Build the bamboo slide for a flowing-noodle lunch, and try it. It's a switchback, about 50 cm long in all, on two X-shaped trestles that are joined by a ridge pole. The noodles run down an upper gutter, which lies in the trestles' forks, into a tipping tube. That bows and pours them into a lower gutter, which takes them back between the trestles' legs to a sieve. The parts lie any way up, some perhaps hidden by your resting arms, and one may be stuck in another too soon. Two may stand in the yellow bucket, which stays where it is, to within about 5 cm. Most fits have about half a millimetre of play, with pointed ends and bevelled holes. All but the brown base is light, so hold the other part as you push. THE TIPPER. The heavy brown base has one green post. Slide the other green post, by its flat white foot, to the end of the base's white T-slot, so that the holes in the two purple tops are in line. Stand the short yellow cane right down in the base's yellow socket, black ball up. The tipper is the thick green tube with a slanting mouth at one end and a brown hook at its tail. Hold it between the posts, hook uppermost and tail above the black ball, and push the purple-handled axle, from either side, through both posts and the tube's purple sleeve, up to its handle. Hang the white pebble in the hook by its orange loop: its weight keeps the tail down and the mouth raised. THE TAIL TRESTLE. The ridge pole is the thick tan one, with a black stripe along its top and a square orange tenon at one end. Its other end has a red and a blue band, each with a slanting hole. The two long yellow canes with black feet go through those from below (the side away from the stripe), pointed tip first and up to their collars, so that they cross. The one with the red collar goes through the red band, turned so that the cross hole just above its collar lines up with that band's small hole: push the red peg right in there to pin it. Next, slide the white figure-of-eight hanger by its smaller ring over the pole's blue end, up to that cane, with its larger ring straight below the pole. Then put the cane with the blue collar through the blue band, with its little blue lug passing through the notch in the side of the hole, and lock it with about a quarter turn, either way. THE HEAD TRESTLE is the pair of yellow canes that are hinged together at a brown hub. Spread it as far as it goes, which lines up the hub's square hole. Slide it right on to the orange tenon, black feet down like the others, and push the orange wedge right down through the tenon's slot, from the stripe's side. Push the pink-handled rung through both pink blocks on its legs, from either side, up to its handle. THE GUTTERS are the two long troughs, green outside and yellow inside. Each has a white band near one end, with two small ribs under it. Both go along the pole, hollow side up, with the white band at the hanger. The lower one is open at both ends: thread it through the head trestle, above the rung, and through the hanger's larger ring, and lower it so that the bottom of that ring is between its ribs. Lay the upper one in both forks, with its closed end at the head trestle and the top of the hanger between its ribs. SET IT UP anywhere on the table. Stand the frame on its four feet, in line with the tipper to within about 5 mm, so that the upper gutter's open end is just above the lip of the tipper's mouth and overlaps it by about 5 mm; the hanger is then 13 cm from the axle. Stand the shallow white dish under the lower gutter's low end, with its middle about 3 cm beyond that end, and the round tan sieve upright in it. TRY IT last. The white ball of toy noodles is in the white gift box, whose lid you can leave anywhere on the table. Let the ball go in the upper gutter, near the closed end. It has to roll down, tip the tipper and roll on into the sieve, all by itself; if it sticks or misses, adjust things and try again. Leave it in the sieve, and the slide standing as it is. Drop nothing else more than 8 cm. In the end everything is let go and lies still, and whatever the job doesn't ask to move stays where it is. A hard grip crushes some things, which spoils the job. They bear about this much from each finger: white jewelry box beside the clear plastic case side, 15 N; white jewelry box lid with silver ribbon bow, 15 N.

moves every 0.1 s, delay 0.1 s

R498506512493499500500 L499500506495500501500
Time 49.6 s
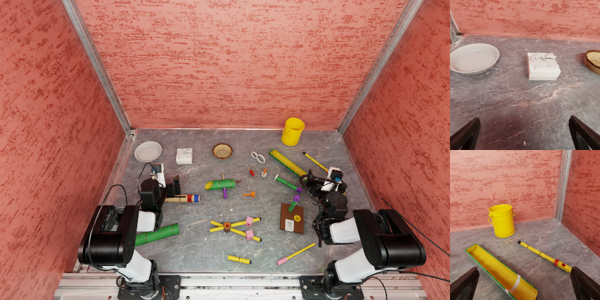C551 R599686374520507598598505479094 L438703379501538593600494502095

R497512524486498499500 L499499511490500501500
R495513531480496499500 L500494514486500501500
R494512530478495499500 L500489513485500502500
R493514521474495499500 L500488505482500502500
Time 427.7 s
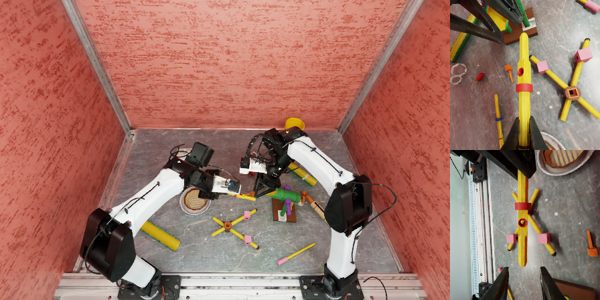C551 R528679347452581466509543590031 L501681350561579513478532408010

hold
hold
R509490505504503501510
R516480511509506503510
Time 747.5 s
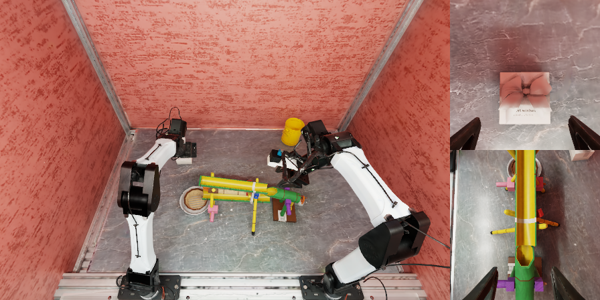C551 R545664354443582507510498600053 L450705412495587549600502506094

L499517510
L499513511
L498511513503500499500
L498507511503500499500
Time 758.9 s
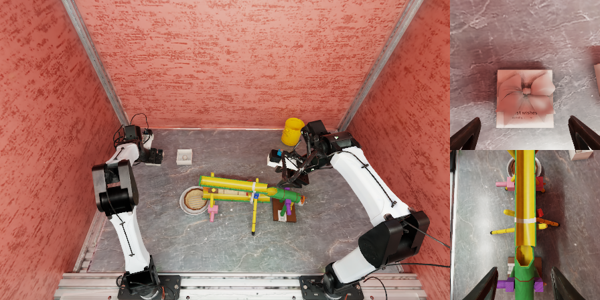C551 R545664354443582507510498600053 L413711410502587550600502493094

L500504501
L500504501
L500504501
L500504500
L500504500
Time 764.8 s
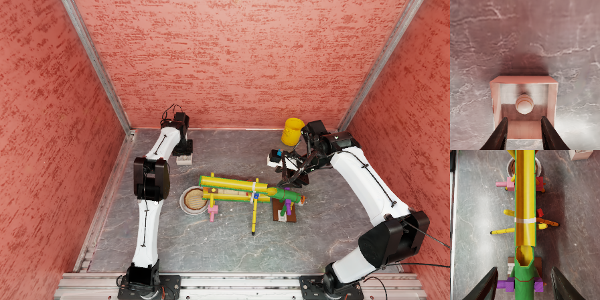C551 R545664354443582507510498600053 L450713414495597524600503506035

L499509507502498497500
L499511506502498498500
L499512504
L499514502
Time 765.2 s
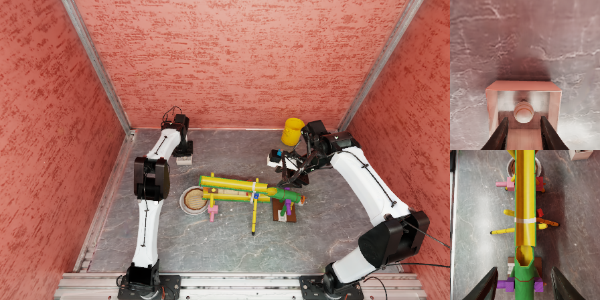C551 R545664354443582507510498600053 L451715415496596526600502508035

L499514502
L499513502
L499511502
L499508501
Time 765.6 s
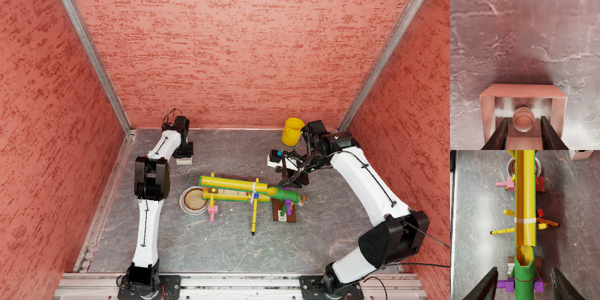C551 R545664354443582507510498600053 L451718416496596526600502508035

L499505500
L499504500
L499504500500500498495
L499503500500500498495
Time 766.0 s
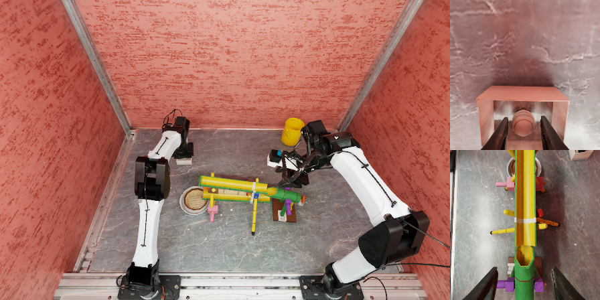C551 R545664354443582507510498600053 L451719416496596526600502508034

L499503500499499498495
L499501500500500499495
L500500501500500499495
L501500501500500500495
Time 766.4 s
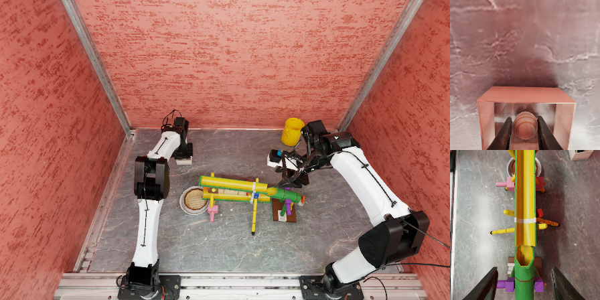C551 R545664354443582507510498600053 L450719416497597526600501509026

L501499501500500500495
L501500501500500500495
L501499501500500500495
L500499501500500500495
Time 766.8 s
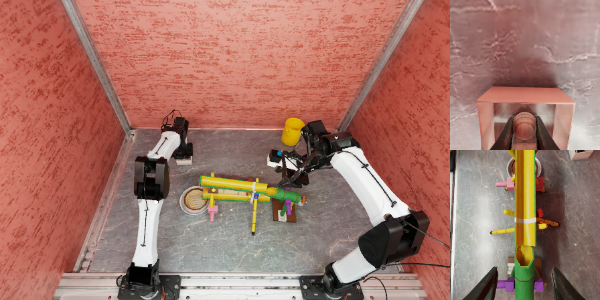C551 R545664354443582507510498600053 L450720416497597526600500509023

L500500500500500500508
hold
hold
hold
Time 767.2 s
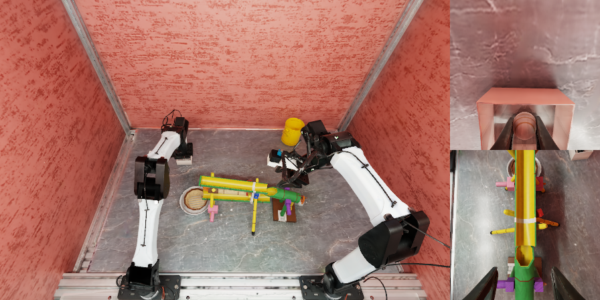C551 R545664354443582507510498600053 L450720416497597526600500509023

L500490500
L500481500
L500472499
L500467498
L504461487499504500500
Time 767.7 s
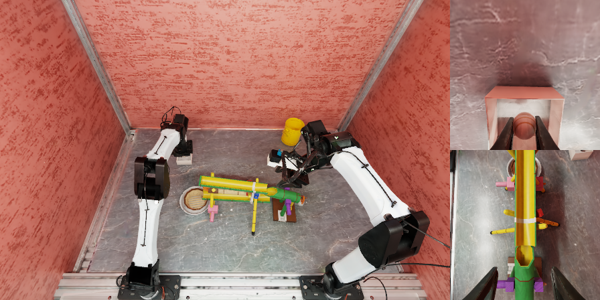C551 R545664354443582507510498600053 L450715417497596527600500509023

L507455477499507500500
L510445465499511500500
L510430459502513500500
L510436469504511500500
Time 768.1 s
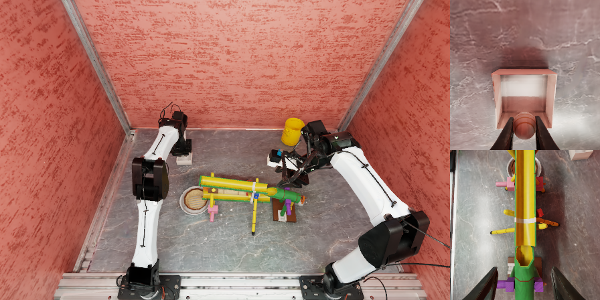C551 R545664354443582507510498600053 L451705409499598522600500504023

L512439468505513500500
L512448463502516500500
L513454454500519500500
L515450453501522500500
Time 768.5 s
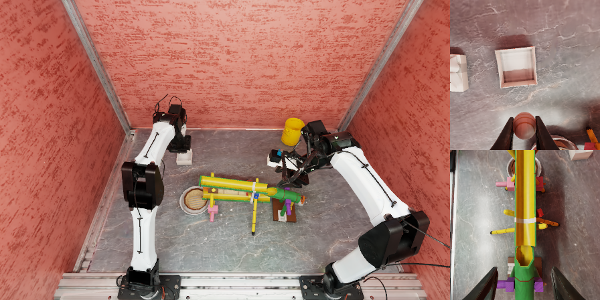C551 R545664354443582507510498600053 L453692402501597525600500494023

L518450455503525500500
L519452458504527499500
L520459458503528499500
L519463459503529499500
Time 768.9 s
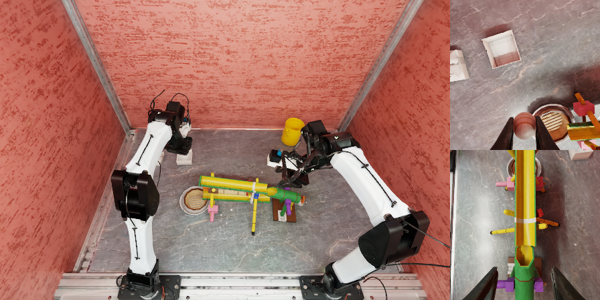C551 R545664354443582507510498600053 L457679391507596525596500473023

L519465458503530499500
L519465457503530499500
L518465455504530499500
L517466454505530498500
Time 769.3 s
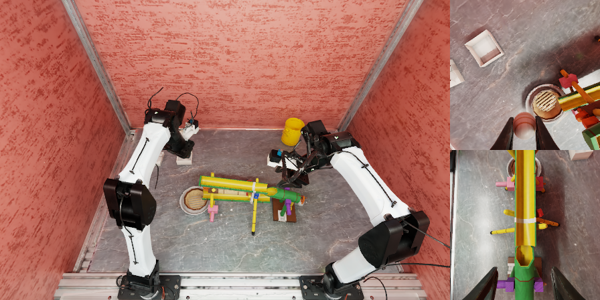C551 R545664354443582507510498600053 L463670381515596524584500446023

L516467453505530498500
L516468453505530498500
L515470453506531498500
L515472452506531497500
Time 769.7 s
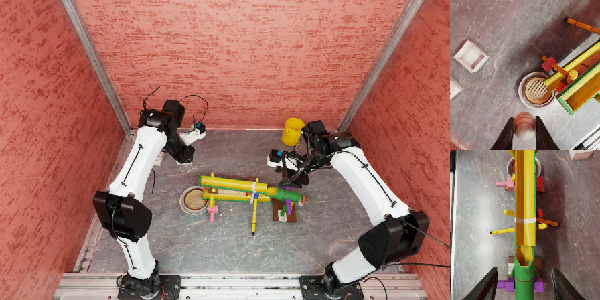C551 R545664354443582507510498600053 L466663372521595523570501428023

L515479455506530497500
L517484460506530497500
L521498470506529497500
L522507479506526496500
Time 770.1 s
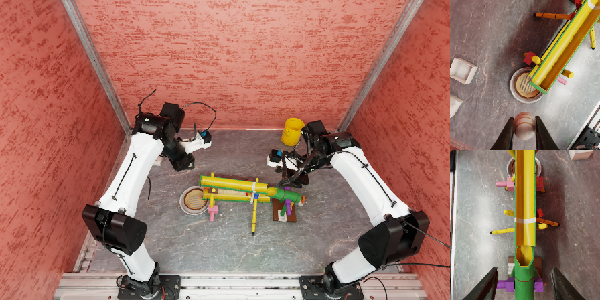C551 R545664354443582507510498600053 L470658362528594520548504412023

L519509487506521496500
L516505495507516495500
L515500498509513495500
L513499498508511495500
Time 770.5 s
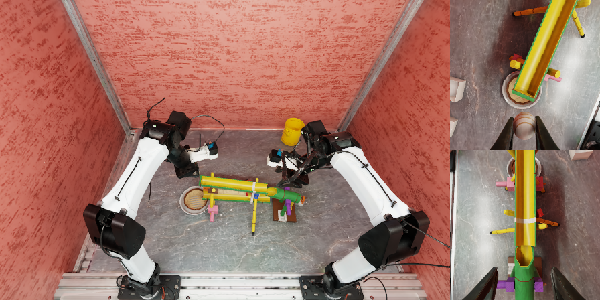C551 R545664354443582507510498600053 L474665359532594514532503405023

L512497496507510495500
L511495496507508495500
L511496496506508496500
L511497495506508496500
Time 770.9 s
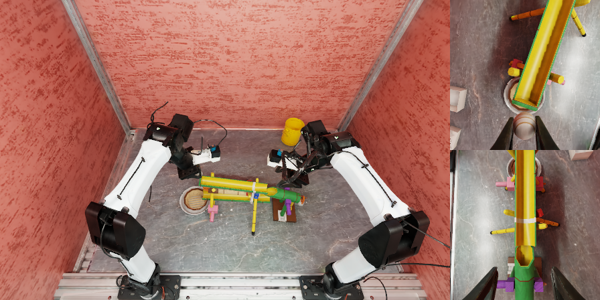C551 R545664354443582507510498600053 L476668360534593514526505404023

L511496495506508496500
L508495494505506496500
L507492494505505496500
L506490494504504496500
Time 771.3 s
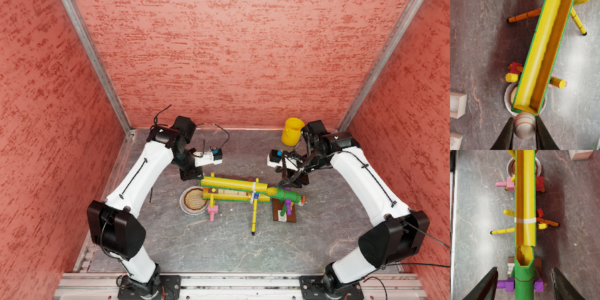C551 R545664354443582507510498600053 L478670360535593514522507403023

L505489493504504496500
L505489492504504496500
L505489492504503496500
L504490493503503497500
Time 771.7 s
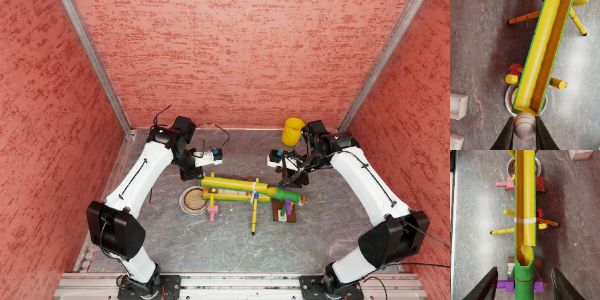C551 R545664354443582507510498600053 L478669360536592515521508403023

L503494496502502498500
L502499499
hold
hold
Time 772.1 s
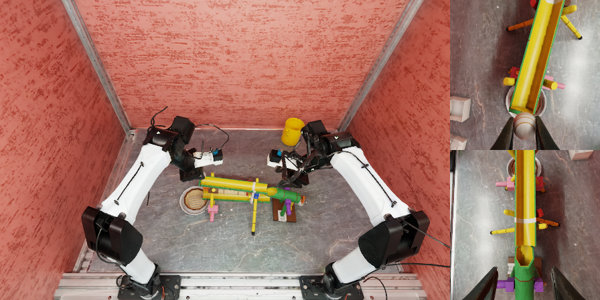C551 R545664354443582507510498600053 L479667359539591517519510402023

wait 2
L502507501
L504512502
L505514503
L505512504
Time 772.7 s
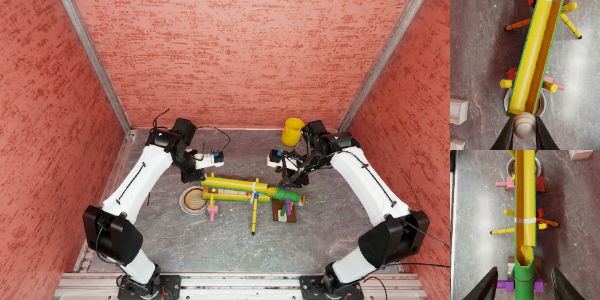C551 R545664354443582507510498600053 L480669358539591515518509402023

L505509506
L503506505
L502506505
L502507505
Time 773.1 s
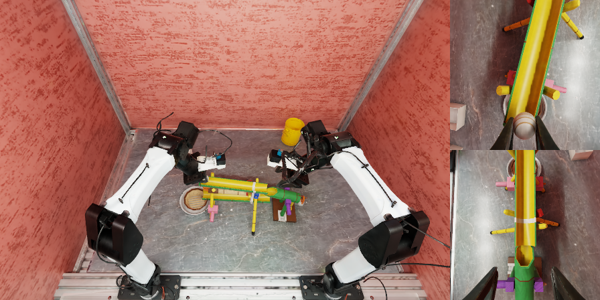C551 R545664354443582507510498600053 L482672359539591516517509402023

L502509504
L503509504
L502507504
L500505504
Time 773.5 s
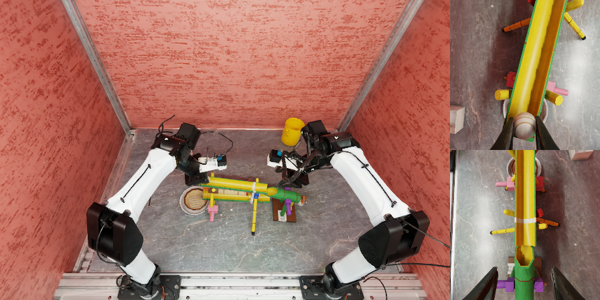C551 R545664354443582507510498600053 L483674359539591516517510402023

L499503504
L498503503
L498503503
L498503502
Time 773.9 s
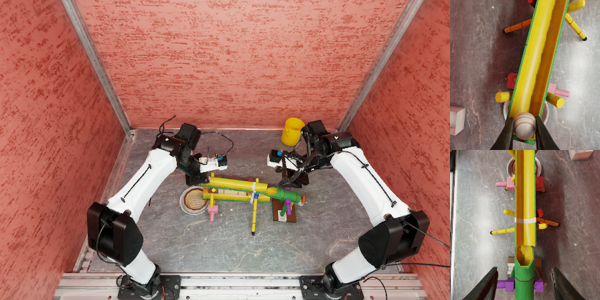C551 R545664354443582507510498600053 L483674359540590516517510402023

L498503502
L498503502
L498503502
L499503502
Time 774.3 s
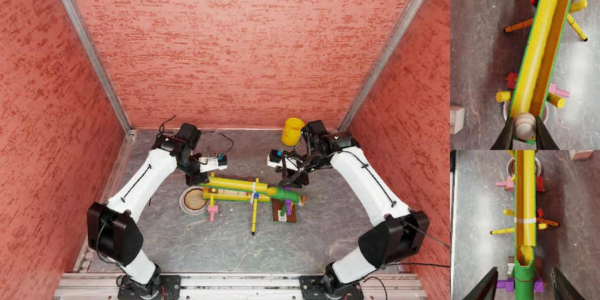C551 R545664354443582507510498600053 L483674359539590517519510402023

L499503501
L500502501
hold
hold
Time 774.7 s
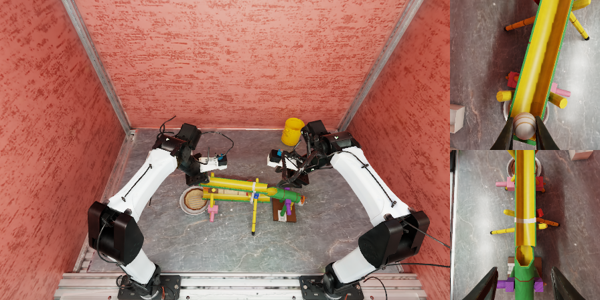C551 R545664354443582507510498600053 L483675360538591517519510402023

hold
hold
L500500500500500500514
L500500500500500500507
hold
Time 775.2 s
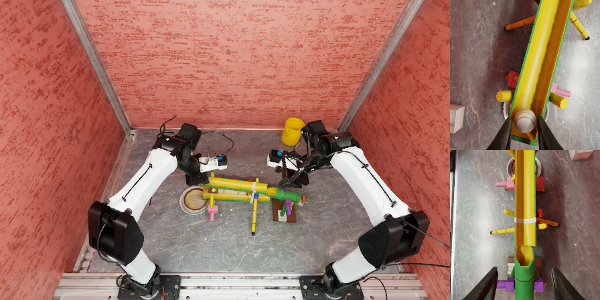C551 R545664354443582507510498600054 L483675360538591516519510402034

hold
hold
hold
hold
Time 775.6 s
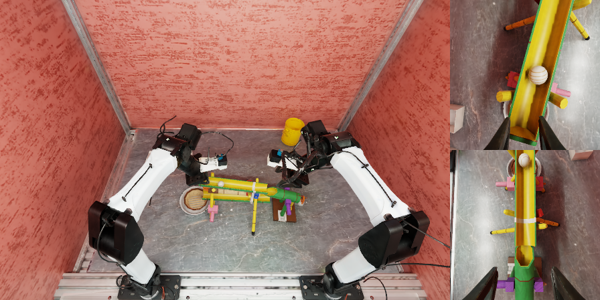C551 R545664354443582507510498600054 L483675360538591516519510402031

hold
hold
L497494500
L495489500
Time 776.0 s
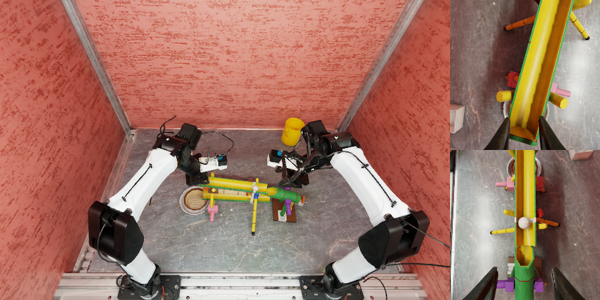C551 R545664354443582507510498600054 L483675360538591516519510402031

L493482498
L492476497
L487475496
L484476494
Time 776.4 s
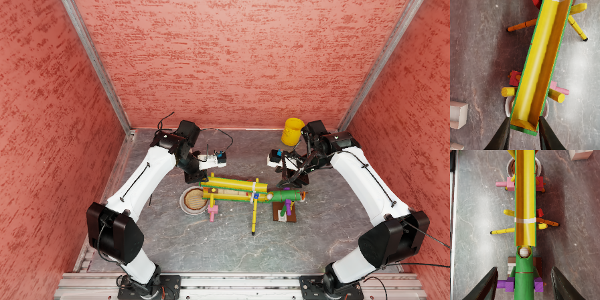C551 R545664354443582507510498600054 L482671360538591517520510403031

L477482493
L472487493
L466493493
L464494493499503499500
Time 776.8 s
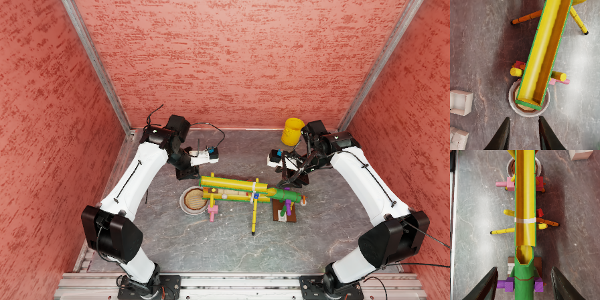C551 R545664354443582507510498600054 L474667361536592517522510403031

L477493492500504498500
L481493491500504498500
L483493490501505497500
L482493491501504497500
